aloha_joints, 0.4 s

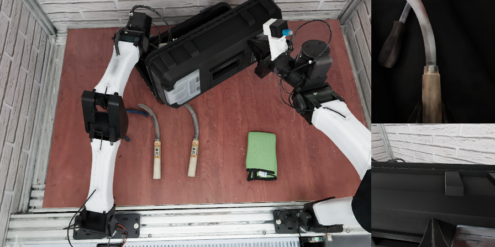R joints 13 89 61 17 -26 -5, 461 -132 283, 77 61 -19, 62 -79 -2, 0. L joints -12 152 140 -58 30 65, 550 101 55, 17 -55 -81, -98 -17 -9, 23. Camera 10 50 915, 33 1 -94, -3 -100 -2
[-0.206, 2.646, 2.440, -1.020, 0.530, 1.130, 0.24, 0.218, 1.554, 1.067, 0.292, -0.448, -0.080, 0.00]

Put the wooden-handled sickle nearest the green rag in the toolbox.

[-0.227, 2.662, 2.413, -0.970, 0.470, 1.150, 0.00, 0.218, 1.554, 1.067, 0.292, -0.448, -0.080, 0.00]
